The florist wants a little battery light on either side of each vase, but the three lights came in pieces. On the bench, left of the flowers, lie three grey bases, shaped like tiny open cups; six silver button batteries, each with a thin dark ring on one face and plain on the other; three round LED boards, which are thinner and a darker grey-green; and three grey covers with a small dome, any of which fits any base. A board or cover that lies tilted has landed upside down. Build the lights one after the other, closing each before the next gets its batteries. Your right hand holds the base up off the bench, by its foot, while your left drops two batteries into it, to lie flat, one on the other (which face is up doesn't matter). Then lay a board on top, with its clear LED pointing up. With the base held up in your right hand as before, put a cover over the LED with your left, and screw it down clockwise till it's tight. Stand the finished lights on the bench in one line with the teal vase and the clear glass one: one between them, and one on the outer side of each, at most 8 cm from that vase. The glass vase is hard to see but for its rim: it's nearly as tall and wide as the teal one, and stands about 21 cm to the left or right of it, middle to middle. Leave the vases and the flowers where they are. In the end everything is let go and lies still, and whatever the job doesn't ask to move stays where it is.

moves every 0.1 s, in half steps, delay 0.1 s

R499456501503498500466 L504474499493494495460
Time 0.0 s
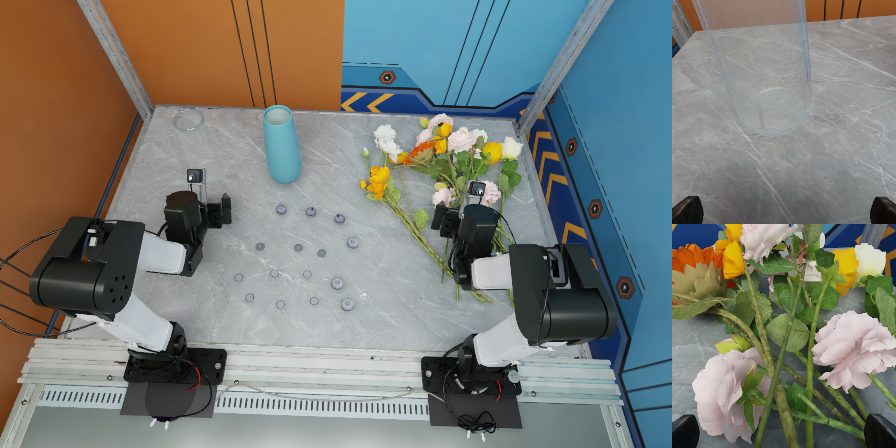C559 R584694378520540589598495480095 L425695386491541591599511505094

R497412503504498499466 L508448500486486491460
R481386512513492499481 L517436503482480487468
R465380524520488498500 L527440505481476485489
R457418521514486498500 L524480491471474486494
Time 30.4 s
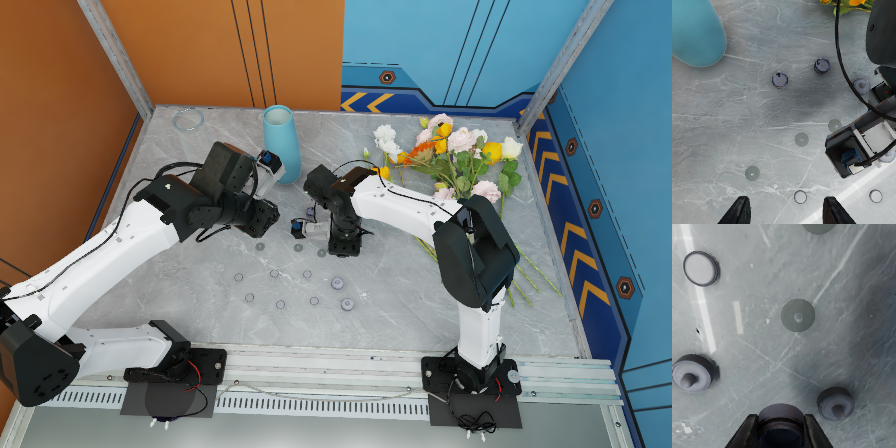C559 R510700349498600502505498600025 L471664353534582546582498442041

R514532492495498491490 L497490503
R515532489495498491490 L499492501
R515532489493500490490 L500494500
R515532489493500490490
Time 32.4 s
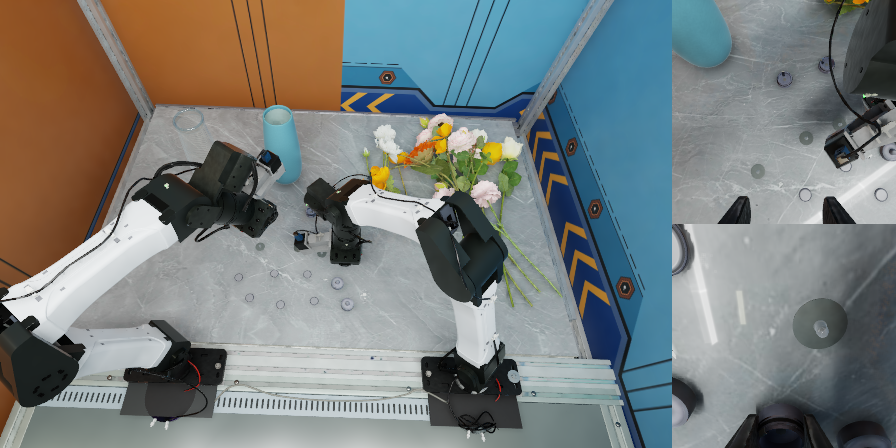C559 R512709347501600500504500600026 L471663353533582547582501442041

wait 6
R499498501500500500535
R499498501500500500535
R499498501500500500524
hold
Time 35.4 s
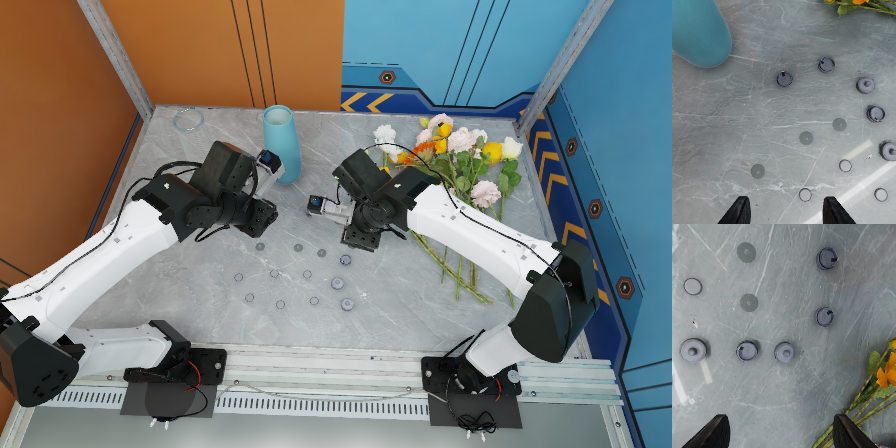C559 R517673352478591536529471591059 L471663353533582547582500443041

R525464586538542538500 L558534495472474490500
R526462590540542540500 L554544499465464492500
R525458592544542541500 L545540502463456493500
R525452594547540541500 L540538499462452494500
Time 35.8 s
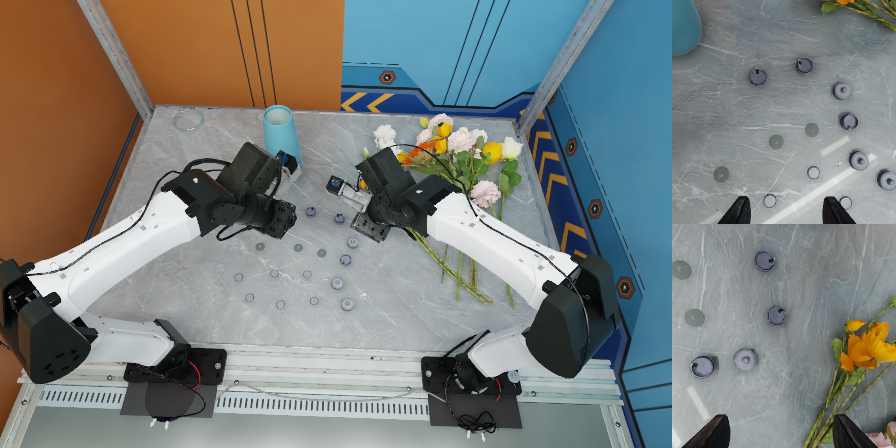C559 R523672361476582551549465580059 L482667352534586539587487452041

R526448596548540543500 L538542494462450497500
R527444597551540543500 L536546491460450499500
R529442599554538543500 L533550489459448503500
R530440597555538545500 L532550487460448504500
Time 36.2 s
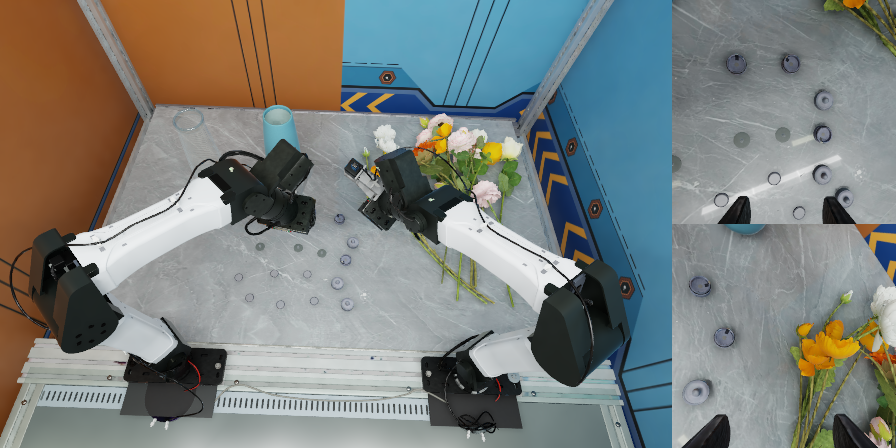C559 R528672371477570567566460564059 L491670352531590531594477475041

R534438599558536545500 L533548486460446507500
R536436600559536546500 L530550483461446508500
R536440600561536545500 L529550484463446513500
R537448599561534545500 L526554481464446514500
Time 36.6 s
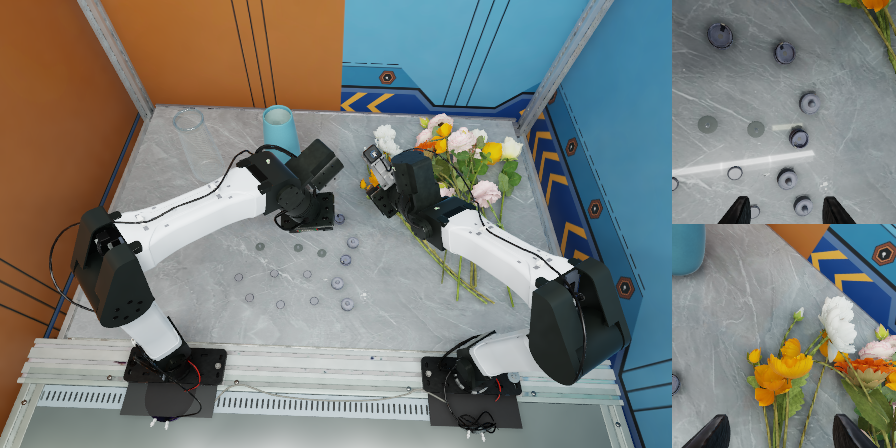C559 R534670383480552583580460544059 L500674352526594523596473501041

R542452598561532545500 L525556480464444517500
R545448595563532545500 L521558478465444519500
R546438594568530546500 L514560479467442520500
R548434590569528545500 L511562479467442523500
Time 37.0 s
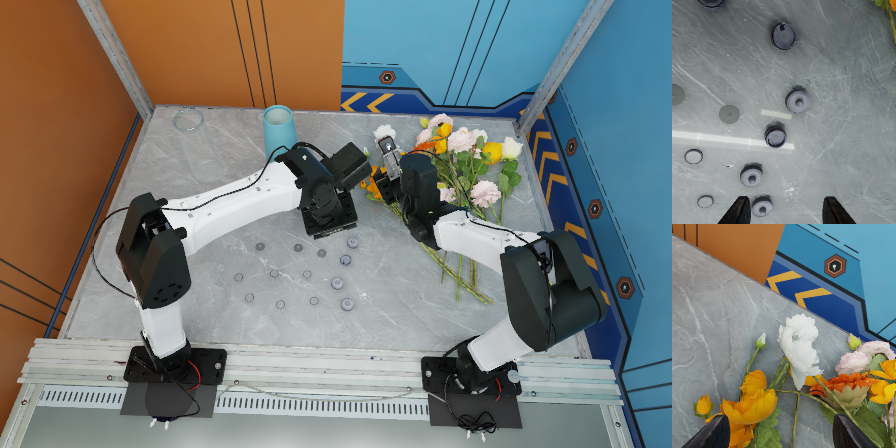C559 R540673396487534593590465525059 L509679352520597516593477527041

R552432585572526545500 L504566477468442524500
R555428580573526544500 L501570477469444526500
R542420554564518536500 L485558475475458523500
R538406550562516535500 L478556477478460523500
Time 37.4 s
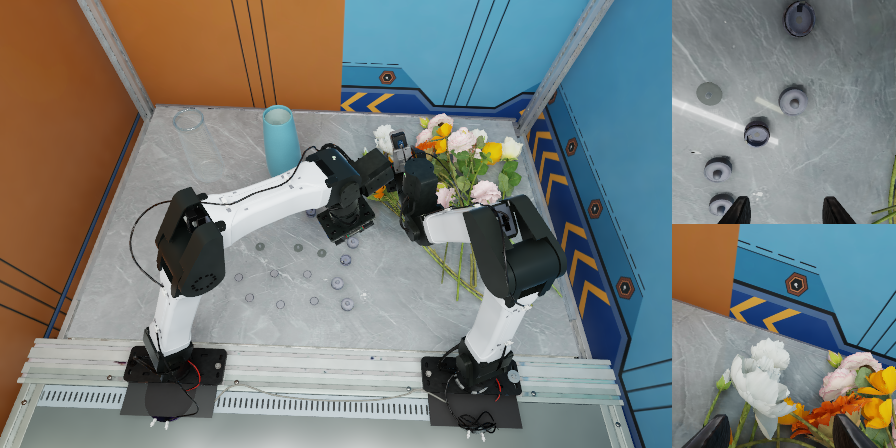C559 R546678408496516599596473509059 L515686352513599510584484551041

R537398545564514534500 L474552478479464522500
R538410547561514533500 L478552482481464523500
R534434531547510527500 L477550481482474522500
R526440511539508521500 L472552479484482521500
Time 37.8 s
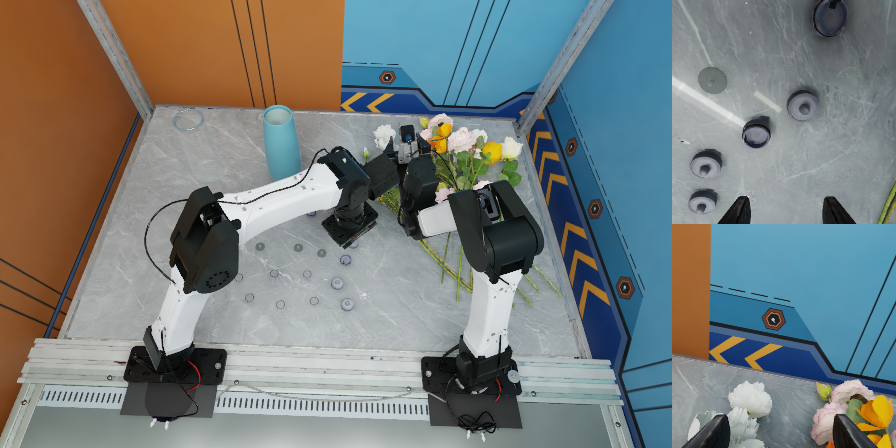C559 R549673416501498600598481499059 L516689352509599508575488565041

R520434501532504517500 L471550478485488519500
R517436498529504514500 L470552479487492518500
R514446498524504514500 L470558479487494518500
R514450498524504514500 L470562479485496519500
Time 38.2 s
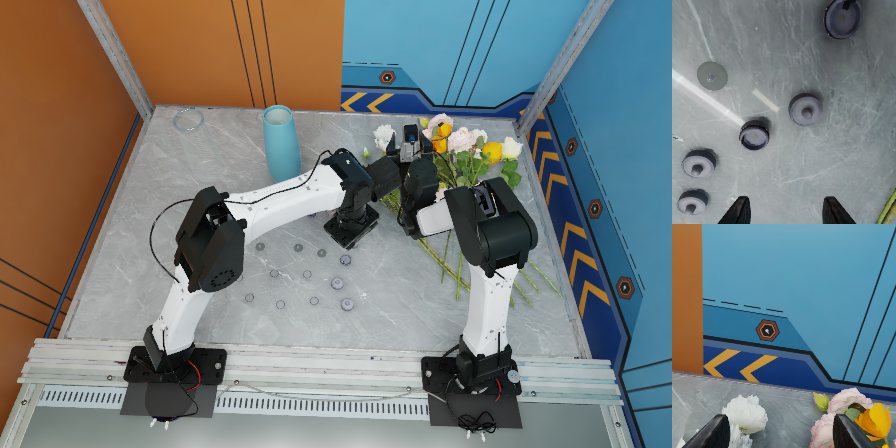C559 R549671416501494600598483498059 L516691352509599507573489568041

R514452498522502512500 L470562479485496519500
R513456499521502511500 L470562479487496518500
R511466498517502509500 L470558479487496518500
R506476497513500505500 L468552478488498519500
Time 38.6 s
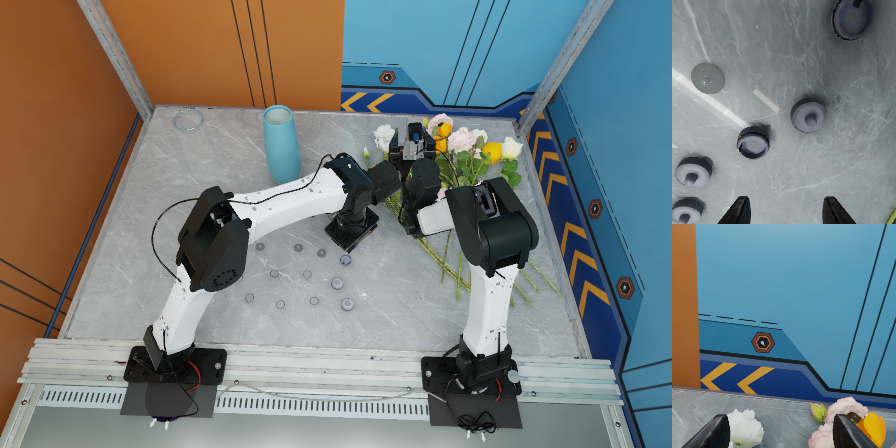C559 R551666416503487599599487495059 L516694351508599507572490569041

R500488497507500502500 L470544479487498518500
R499496499 L468542478488498519500
L467542479488498519500
R500504500 L467542479488498519500
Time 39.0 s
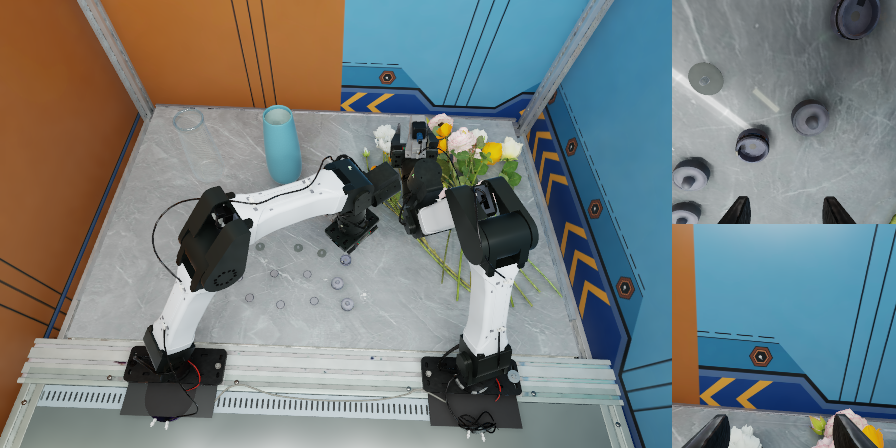C559 R551664416503483599599489495059 L516695351508599506572490569041

R499504501 L468538480488500517500
R499506501 L474524483491500514500
R500504500 L483508491495500507500
R500504500 L492498497
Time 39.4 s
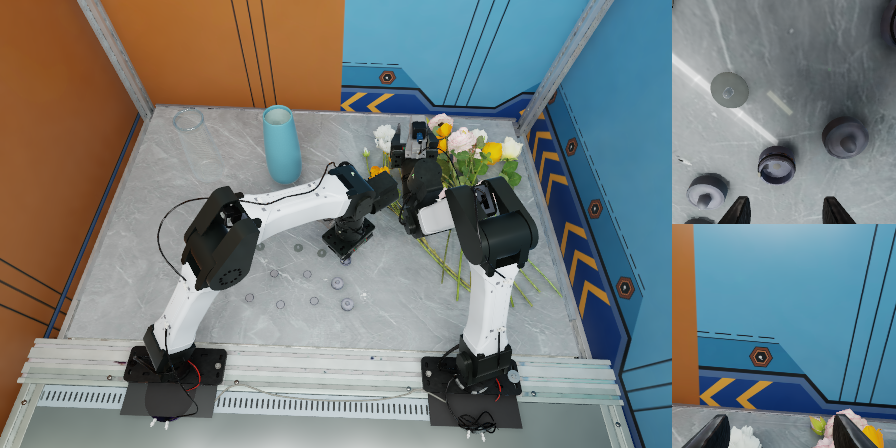C559 R551664416503484599599489495059 L513700349501600502572498569041

L496498498
L497496500
L500496500
L501494501
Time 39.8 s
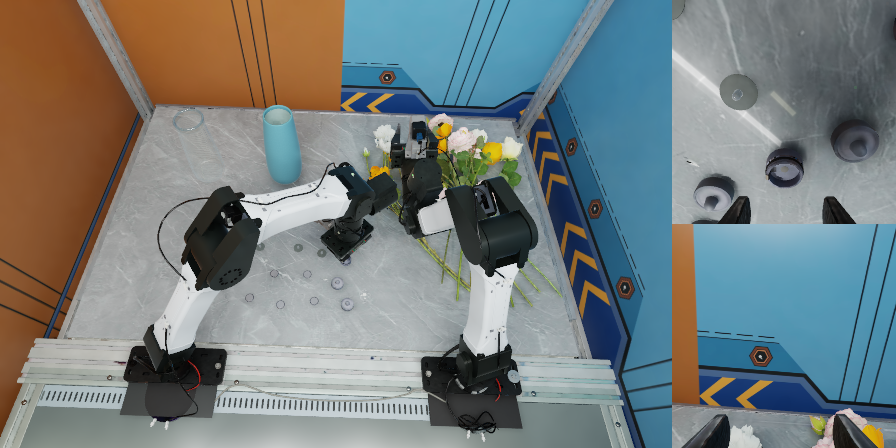C559 R551665416503484599599489495059 L512700349500600501572499569041

L501494501
L501494501
L501494501
L501494501
L501494501
L501496501
L501496501
L501496501
L503506503
L504516502
L504522502
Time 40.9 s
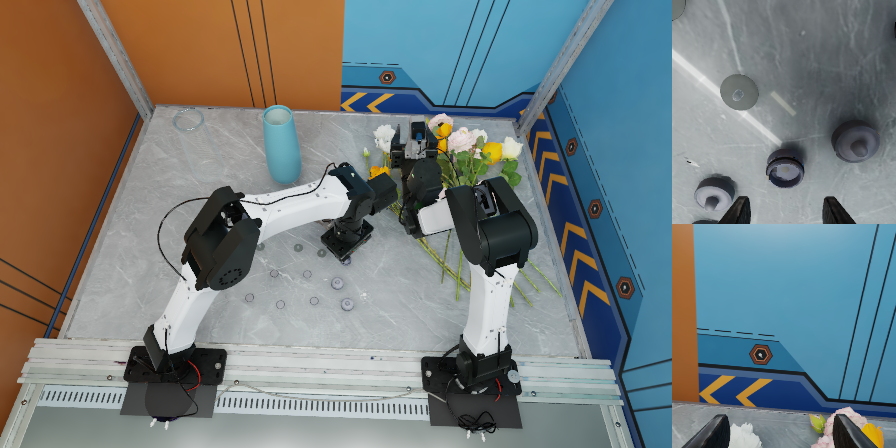C559 R551665416503484599599489495059 L512701348500600501572500569041

L507518502
L510518505
L513520505
L511526503
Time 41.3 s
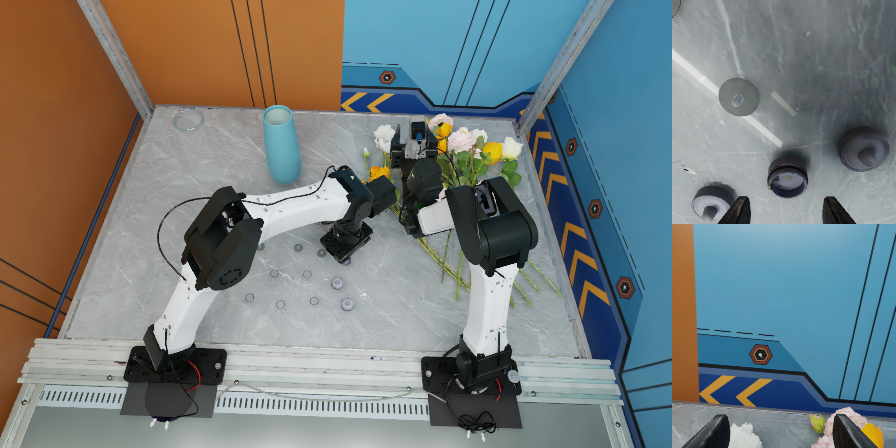C559 R551665416503484599599489495059 L512703349500600501572499569041

L508530500
L508532500
L508528500
L508522500
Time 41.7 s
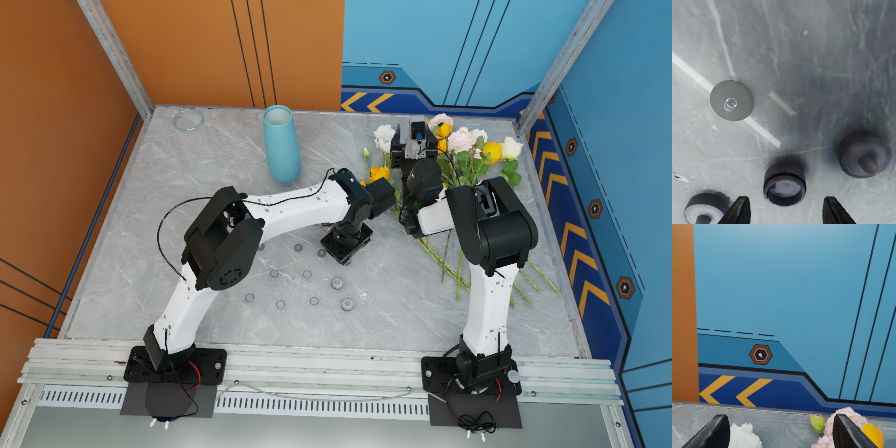C559 R551665416503484599599489495059 L512704349501600502572498569041

L507520502
L506522500
L504520499
L504520499
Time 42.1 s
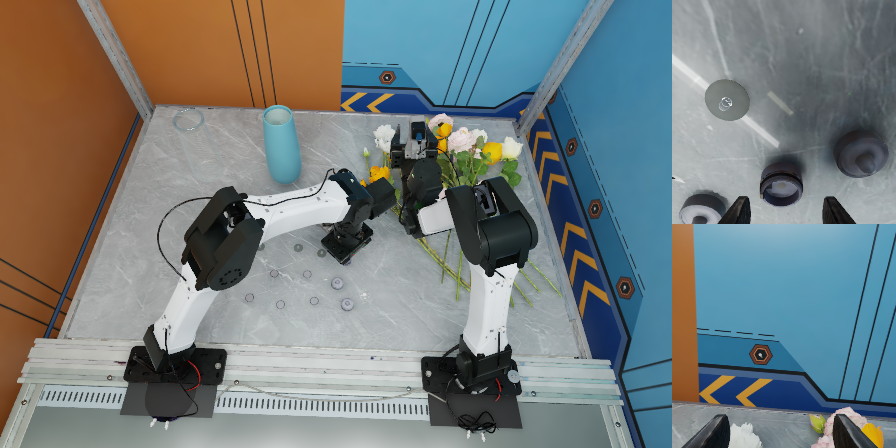C559 R551665416503484599599489495059 L513704349502600502572497569041

L503520500
L501518499
L500512500
hold
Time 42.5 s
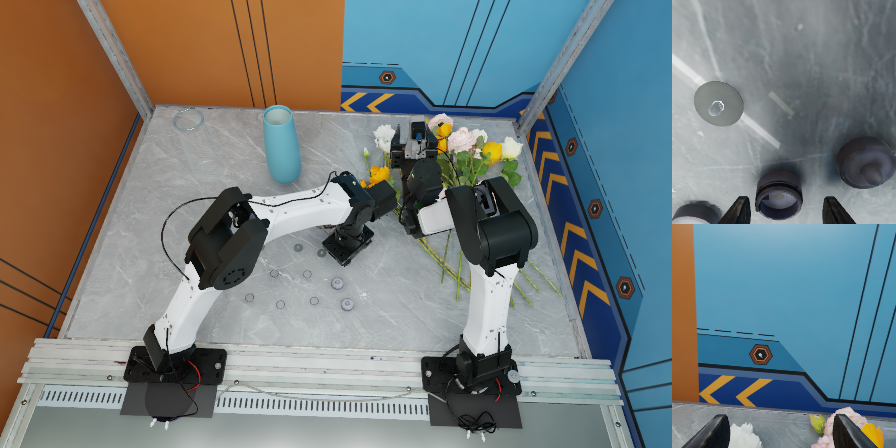C559 R551665416503484599599489495059 L513707349501600501572499569041

hold
hold
hold
L499498499500500500468
L499498499500500500468
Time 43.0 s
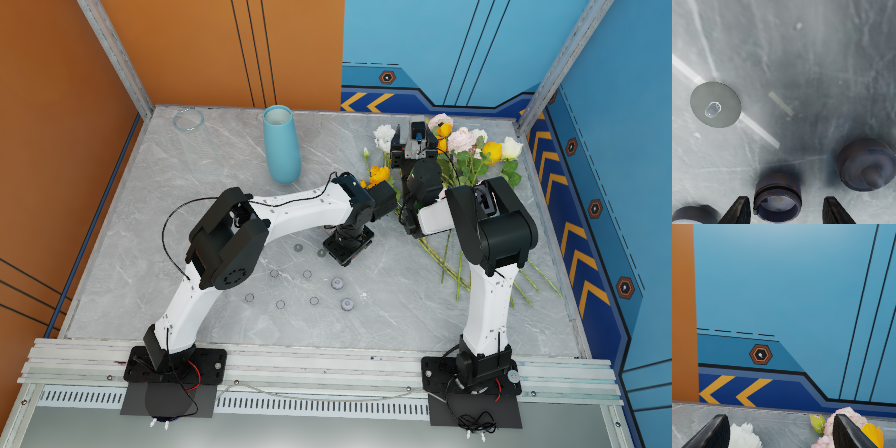C559 R551665416503484599599489495059 L513707349501600501572499569025

L500498500500500500483
L500498500500500500486
L500498500500500500486
L500498500500500500486
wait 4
L494468500
L490440501
L486414502
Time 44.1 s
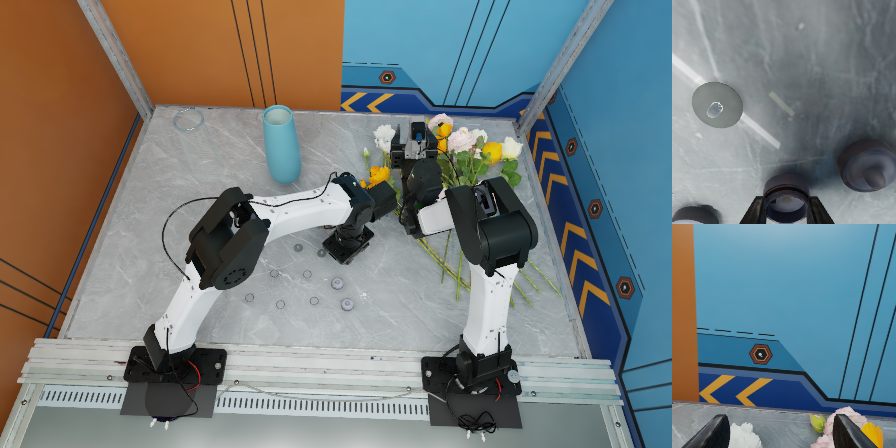C559 R551665416503484599599489495059 L512706348499600500572500569024

L470400509503500494490
L450394514503500492490
L434396515502500490490
R469500493501494501500 L420408517500502492490
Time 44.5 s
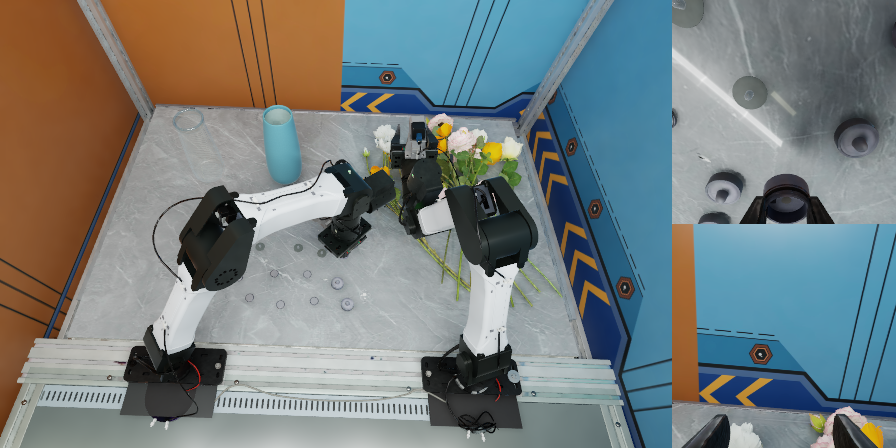C559 R551665416503484599599489495059 L508694350501600502571498570024

R440500488500488500500 L417426514499504493490
R419502483500482500500 L419436507497506491490
R402502476500478500500 L420438508499506490490
R403502475500478500500 L422434510499506490490
